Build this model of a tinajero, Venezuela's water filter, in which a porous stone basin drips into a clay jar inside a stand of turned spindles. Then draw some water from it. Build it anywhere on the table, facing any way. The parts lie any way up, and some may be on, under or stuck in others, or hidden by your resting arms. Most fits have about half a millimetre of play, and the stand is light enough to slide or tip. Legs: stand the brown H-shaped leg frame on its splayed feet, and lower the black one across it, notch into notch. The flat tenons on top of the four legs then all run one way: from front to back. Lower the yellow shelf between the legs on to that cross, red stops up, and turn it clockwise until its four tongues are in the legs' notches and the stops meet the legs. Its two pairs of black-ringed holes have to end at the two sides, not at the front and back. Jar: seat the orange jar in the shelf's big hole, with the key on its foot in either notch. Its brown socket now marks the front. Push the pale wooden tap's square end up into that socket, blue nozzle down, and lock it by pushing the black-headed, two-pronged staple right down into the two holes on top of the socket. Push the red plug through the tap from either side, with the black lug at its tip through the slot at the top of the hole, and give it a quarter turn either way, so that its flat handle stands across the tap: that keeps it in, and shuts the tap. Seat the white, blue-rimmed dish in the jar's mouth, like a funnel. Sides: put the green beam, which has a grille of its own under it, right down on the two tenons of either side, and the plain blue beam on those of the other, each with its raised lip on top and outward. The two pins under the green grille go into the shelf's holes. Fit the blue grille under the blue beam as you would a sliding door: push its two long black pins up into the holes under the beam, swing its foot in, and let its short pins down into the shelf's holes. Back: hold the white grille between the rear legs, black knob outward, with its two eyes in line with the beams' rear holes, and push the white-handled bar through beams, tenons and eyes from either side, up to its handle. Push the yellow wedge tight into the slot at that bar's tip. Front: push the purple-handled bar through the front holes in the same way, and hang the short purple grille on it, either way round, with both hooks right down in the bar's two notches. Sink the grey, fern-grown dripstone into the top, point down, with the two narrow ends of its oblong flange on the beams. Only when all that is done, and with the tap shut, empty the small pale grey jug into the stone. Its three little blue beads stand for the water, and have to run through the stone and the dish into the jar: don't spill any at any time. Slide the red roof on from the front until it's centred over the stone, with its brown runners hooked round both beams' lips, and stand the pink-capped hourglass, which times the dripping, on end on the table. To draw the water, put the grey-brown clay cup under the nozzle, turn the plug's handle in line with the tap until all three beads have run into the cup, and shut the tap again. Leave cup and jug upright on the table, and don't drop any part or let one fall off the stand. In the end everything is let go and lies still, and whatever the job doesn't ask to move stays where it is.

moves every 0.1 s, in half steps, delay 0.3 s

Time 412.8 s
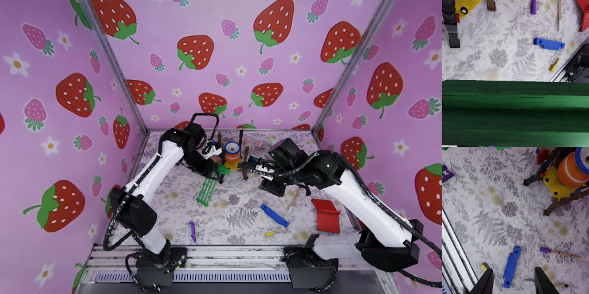C550 R537646333463588529536485592038 L496660349554583490563451440062

R509510472524458468500 L575460513529544454490
R507512473524458468500 L577462514530544453490
R507516478524458468500 L577466517530544453490
R509518482522460467500 L577468517528542451490
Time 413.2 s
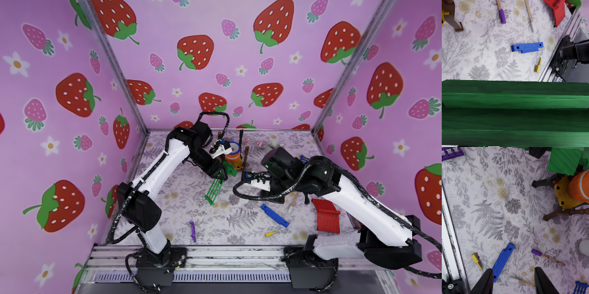C550 R535647328466589530513473595038 L505657349563575483543448426062

R508522486522462467500 L571474518527538453490
R507526488520462465500 L568476515528534456490
R504528488522462467500 L561482512525528459490
R504528488523462465500 L557486510523522465490
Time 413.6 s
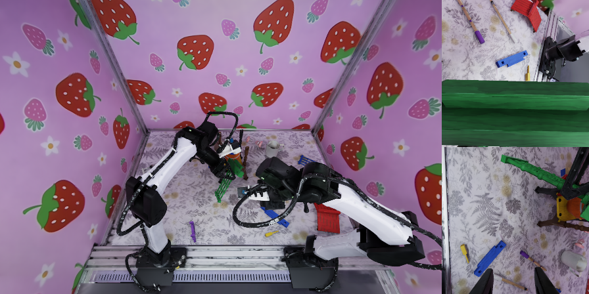C550 R533647324469589533489462592038 L515657350571566476520448417062

R503528490523462465500 L541488508519516471490
R499528492526460465500 L528490509513510479490
R498530493526460465500 L518488509509508484490
R496530495529458464500 L514488508508506486490
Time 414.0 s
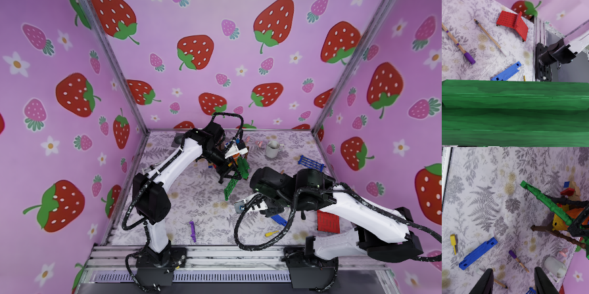C550 R531649321472589536468456584038 L521658351576560473506454412062

R491528498528458466500 L514488508506506485490
R487528501529458467500 L512486507508506486490
R483530503530458465500 L511490506506504489490
R481532506532458467500 L506494505503504492490
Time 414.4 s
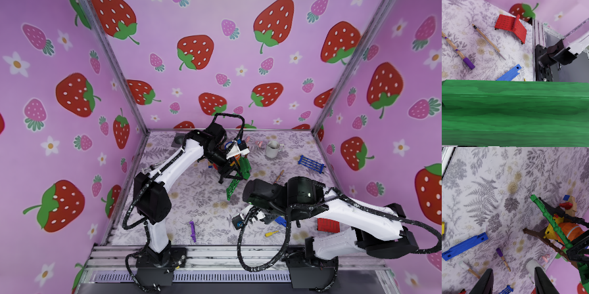C550 R529652318476588540446453570038 L522657351577558473503455411062

R477534511532458467500 L503498502
R475536514532460467500
R468540526533460465500
R464546536533462465500
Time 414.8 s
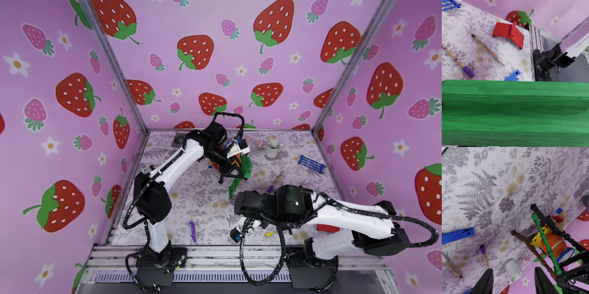C550 R524656317478586546427454551038 L524656352579555473499457410062

R476536532527472473500
R483530537521478478500
R487522538517484483500
R489526542515488483500
